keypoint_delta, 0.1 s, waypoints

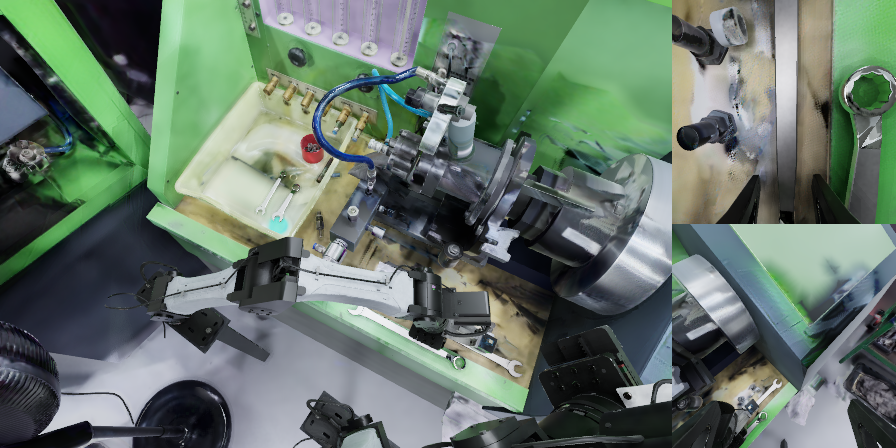R 286 403 0, 77 58 26, 32 0 -95, 95. L 217 835 135, 32 95 -4, -47 12 -87, 39. Camera 853, 0 91 41, 100 0 0

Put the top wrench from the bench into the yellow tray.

R500500500499500501499501501 L501494498503500496508497504
